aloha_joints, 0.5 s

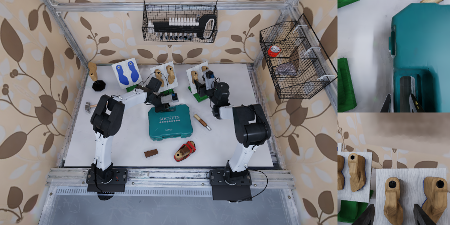R joints 9 107 47 52 -20 -3, 488 -170 174, 87 48 -12, 49 -87 0, 52. L joints -30 124 86 -30 27 49, 384 4 44, 6 -56 -82, -99 -11 0, 24. Camera -122 -27 947, 47 3 -88, 1 -100 -2
[-0.517, 2.156, 1.497, -0.523, 0.479, 0.853, 0.25, 0.157, 1.868, 0.827, 0.909, -0.345, -0.054, 0.55]

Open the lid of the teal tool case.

[-0.519, 2.157, 1.503, -0.514, 0.478, 0.841, 0.25, 0.157, 1.868, 0.827, 0.909, -0.345, -0.054, 0.56]
